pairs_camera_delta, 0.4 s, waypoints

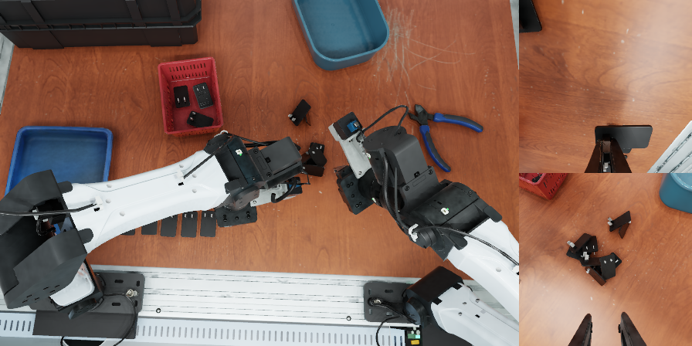R 147 -8 755, -33 -25 91, 84 -52 16, 26. L -49 54 802, -8 20 98, 15 97 -18, 5. Camera 855, 2 -26 -96

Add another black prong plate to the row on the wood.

R: position x=+0 y=+0 z=+0 grip=-1 | L: position x=+2 y=+24 z=+11 rotation rx=+1.8 ry=+4.3 rz=+10.9 grip=-5
